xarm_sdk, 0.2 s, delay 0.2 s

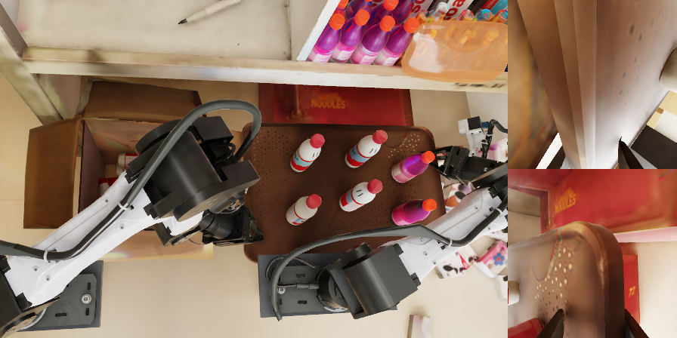R 277 -554 315, 45 61 -65, -4 -72 -70, 44. L 107 -132 311, -19 -71 -67, -1 -69 73, 36. Camera -4 12 1184, 28 -17 -95, -5 -99 16
right.set_servo_cartesian([277.3, -553.8, 314.6, -133.2, -17.5, -20.6])
right.set_gripper_position(403)
left.set_servo_cartesian([107.1, -132.3, 311.2, 132.8, 7.1, -8.6])
left.set_gripper_position(336)

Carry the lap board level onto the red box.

right.set_servo_cartesian([275.9, -553.3, 313.4, -133.2, -17.2, -20.6])
right.set_gripper_position(542)
left.set_servo_cartesian([108.0, -132.8, 311.4, 132.7, 7.0, -8.6])
left.set_gripper_position(475)
